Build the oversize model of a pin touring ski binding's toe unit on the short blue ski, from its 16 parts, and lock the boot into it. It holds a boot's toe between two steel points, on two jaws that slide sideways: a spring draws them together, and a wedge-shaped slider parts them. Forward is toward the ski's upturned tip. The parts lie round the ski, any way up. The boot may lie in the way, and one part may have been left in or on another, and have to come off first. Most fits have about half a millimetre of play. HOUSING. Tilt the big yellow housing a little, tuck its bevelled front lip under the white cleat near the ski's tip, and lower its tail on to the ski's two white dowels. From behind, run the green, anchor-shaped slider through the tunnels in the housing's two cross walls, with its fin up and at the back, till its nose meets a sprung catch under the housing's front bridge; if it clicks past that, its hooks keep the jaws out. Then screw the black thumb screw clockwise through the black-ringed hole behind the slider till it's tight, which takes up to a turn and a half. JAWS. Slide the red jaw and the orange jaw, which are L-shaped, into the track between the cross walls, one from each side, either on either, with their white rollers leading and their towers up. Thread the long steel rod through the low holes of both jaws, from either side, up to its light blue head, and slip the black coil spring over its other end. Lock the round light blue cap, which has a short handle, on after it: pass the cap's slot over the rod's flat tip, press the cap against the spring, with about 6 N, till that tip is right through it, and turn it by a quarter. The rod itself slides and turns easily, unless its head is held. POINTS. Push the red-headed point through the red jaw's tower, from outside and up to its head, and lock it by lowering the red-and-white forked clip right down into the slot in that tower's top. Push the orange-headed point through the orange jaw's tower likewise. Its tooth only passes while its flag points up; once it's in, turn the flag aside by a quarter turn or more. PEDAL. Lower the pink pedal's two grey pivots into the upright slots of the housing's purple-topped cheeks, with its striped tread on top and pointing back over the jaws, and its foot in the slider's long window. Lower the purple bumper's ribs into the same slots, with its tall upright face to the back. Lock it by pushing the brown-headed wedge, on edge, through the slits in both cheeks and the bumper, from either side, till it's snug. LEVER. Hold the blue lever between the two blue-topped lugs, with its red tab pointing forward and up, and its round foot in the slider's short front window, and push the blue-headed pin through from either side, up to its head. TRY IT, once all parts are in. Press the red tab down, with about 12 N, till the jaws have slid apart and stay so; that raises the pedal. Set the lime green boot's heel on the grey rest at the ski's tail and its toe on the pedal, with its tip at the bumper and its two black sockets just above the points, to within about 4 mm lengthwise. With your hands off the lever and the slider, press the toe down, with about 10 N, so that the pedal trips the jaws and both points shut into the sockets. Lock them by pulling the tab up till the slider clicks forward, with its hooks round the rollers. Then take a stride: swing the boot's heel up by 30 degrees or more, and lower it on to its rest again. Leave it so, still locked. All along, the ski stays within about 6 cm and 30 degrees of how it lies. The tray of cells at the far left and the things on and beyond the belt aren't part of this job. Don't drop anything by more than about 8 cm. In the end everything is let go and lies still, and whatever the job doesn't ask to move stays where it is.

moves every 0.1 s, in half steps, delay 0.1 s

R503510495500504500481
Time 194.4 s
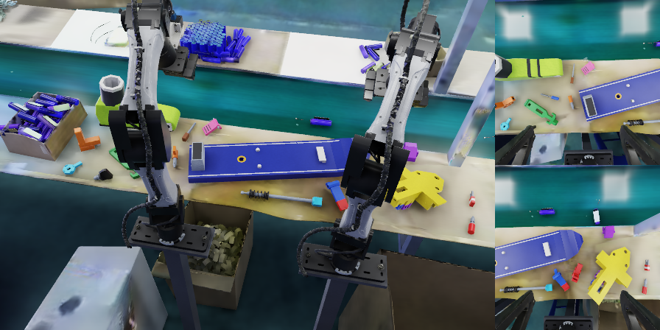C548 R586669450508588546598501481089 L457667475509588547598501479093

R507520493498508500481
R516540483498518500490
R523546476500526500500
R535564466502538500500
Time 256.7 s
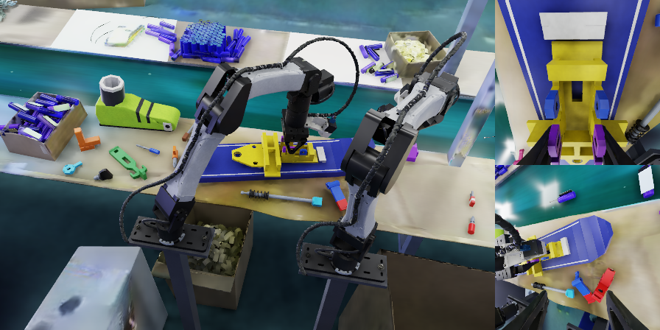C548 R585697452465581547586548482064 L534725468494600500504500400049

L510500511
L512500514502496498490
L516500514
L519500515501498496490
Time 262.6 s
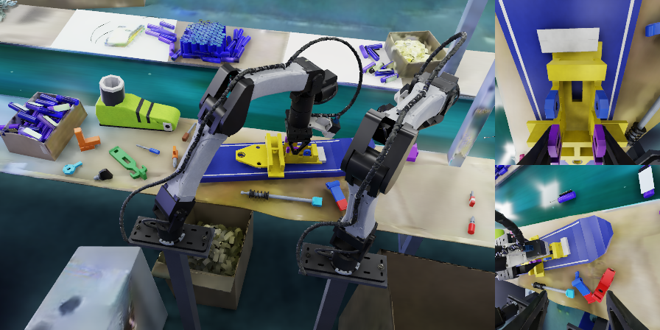C548 R585697452465581547586548482064 L536725468495600499503499400049

L508500511503494495490
L504500514503492495490
L500502514504492497490
L500504514503492495490
L502506514503492493490
L502508514503492493490
L502512514503492491490
L502514514502492490490
L502518512502492490490
L502520512500492488490
L502522512500492488490
L504522512500492490490
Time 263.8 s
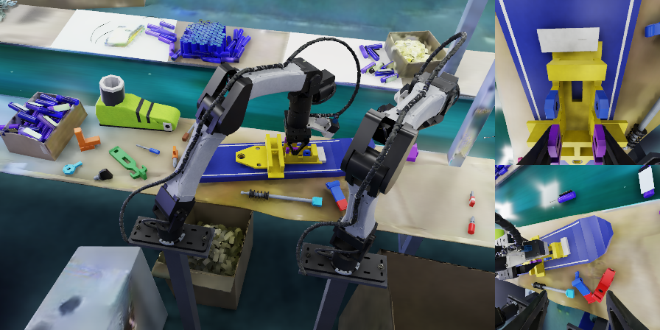C548 R585697452465581547586548482064 L536725468498600499503499400049

L504522512501492492490
L504522512501492494490
L504522512501492494490
L504522512501492494490
L502522512501494494490
L502522512501492494490
L502522512501492494490
L504518512501494494490
L504514512501494496490
L506512511501494496490
L506508511502494498490
L506504511
L508502511502496500490
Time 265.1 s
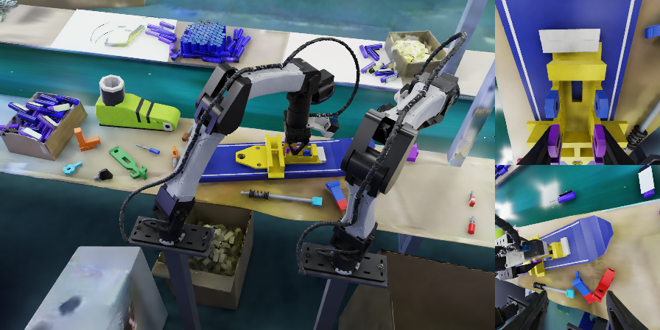C548 R585697452465581547586548482064 L536725468499600499504499400049

L508498511
L508496511504496501490
L508498511
L508498511504494497490
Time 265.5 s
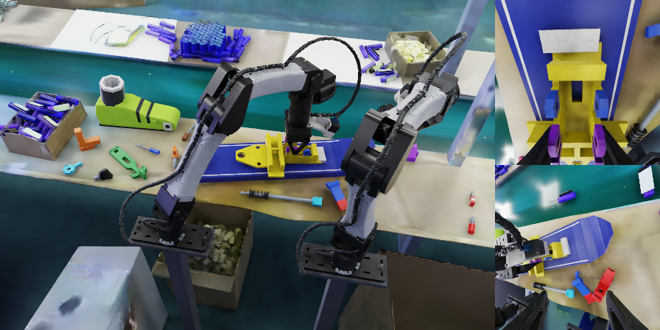C548 R585697452465581547586548482064 L536725468496600499503499400049

L508500511503494495490
L508500511503494495490
L508498511503494495490
L508500511503494495490
L508498511503494495490
L508498511503494495490
L504502512504494497490
L500502512502492498490
L500504512501492496490
L502506512501492496490
L502510512501492494490
L502512512501492492490
L502514512500492490490
L502518510500492490490
L502522510500492488490
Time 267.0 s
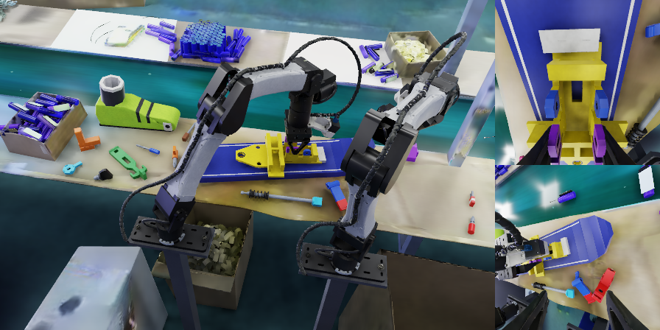C548 R585697452465581547586548482064 L536725468497600499503499400049

L502524510500492488490
L503522510500492490490
L503520510501492492490
L503520508501492494490
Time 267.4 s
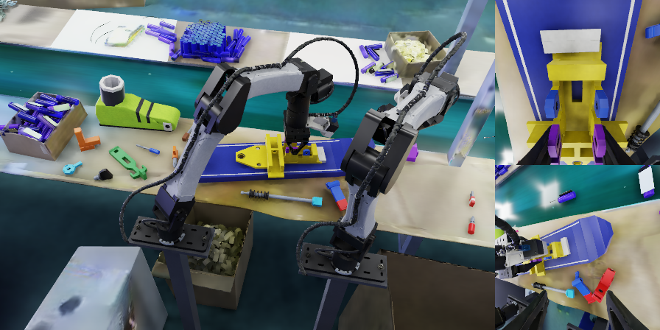C548 R585697452465581547586548482064 L536726468500600499503499400049

L503520508501492494490
L503520508501492494490
L503520508501492494490
L503520508501492494490
L503520508499492496490
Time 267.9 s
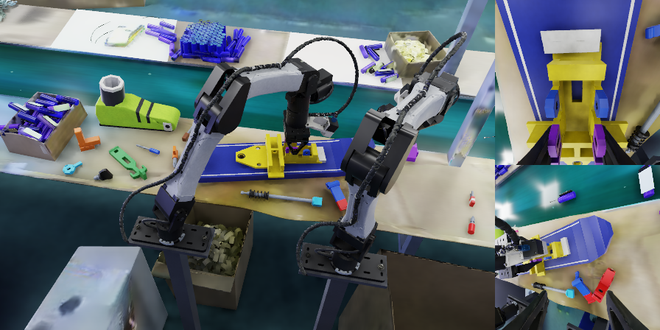C548 R585697452465581547586548482064 L536726468500600499503499400049

L501514508501492496490
L501510508502492498490
L501506508502492498490
L499502508502492500490
L501504508502492498490
L501508508502492498490
L501510508501492496490
L501514506501492496490
L503516506499492494490
L503520506499492494490
L503518504499494496490
